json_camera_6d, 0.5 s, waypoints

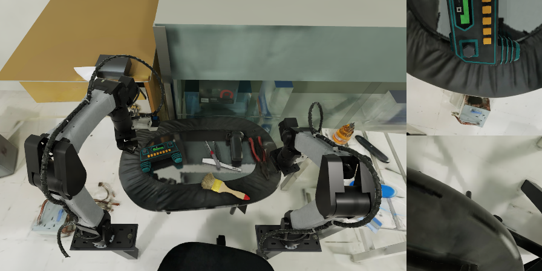R 287 135 915, -1 54 84, 38 78 -50, 3. L -258 15 842, -2 56 83, 28 80 -53, 93. Camera 872, 1 -56 -83
{"right": {"position": [0.287, 0.135, 0.915], "rotation": [0.923, -0.316, 0.219, 0.384, 0.779, -0.496], "gripper": 0.003}, "left": {"position": [-0.258, 0.015, 0.842], "rotation": [0.960, -0.218, 0.175, 0.278, 0.799, -0.532], "gripper": 0.093}}

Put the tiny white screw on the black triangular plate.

{"right": {"position": [0.305, 0.071, 0.809], "rotation": [0.926, -0.306, 0.220, 0.377, 0.770, -0.515], "gripper": 0.000}, "left": {"position": [-0.258, 0.015, 0.842], "rotation": [0.960, -0.218, 0.175, 0.278, 0.799, -0.532], "gripper": 0.093}}
